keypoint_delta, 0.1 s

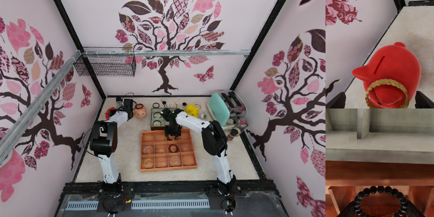R 67 837 443, -4 100 0, 100 4 5, 62. L -351 768 590, -74 50 44, 67 50 55, 86. Camera 883, 0 77 64, 100 0 0

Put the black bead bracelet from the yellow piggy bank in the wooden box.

R500511499542502499461498496 L498516502503509494497497496
